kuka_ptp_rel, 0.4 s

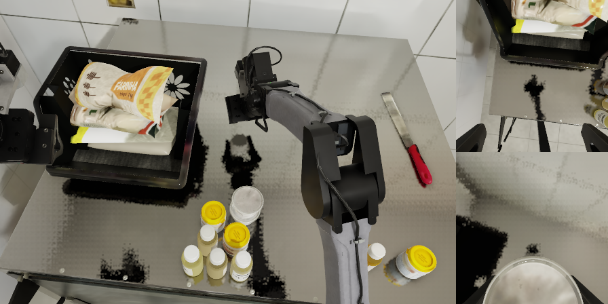R joints 14 131 105 -25 0 -1, 572 -85 72, 59 15 -79, 25 -97 0, 65. L joints 13 76 98 -85 6 12, 269 277 308, 44 1 -90, 0 -100 -1, 92. Camera -18 -3 702, 58 -5 -81, -2 -100 5

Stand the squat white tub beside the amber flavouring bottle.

R: PTP_REL {A1 -2.69, A2 -19.94, A3 -24.57, A4 4.35, A5 0.15, A6 0.09}
R: GRIP(54.3)
